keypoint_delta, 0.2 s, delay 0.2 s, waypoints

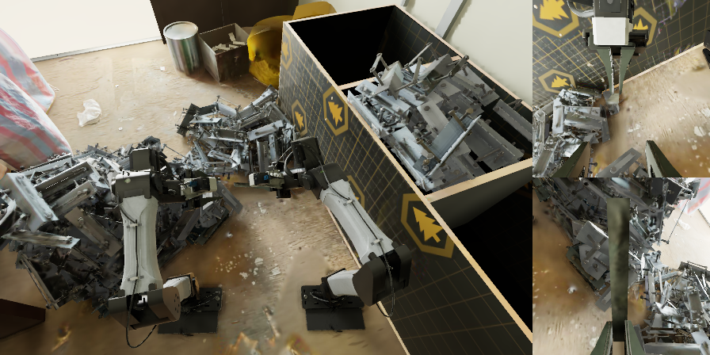R -17 680 429, -84 52 14, -12 -44 89, 11. L -125 625 380, 86 41 31, 13 42 -90, 47. Camera 964, 1 83 56, 100 -1 0

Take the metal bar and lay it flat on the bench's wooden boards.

R500500500500495511503505491 L508499503500499504501503496
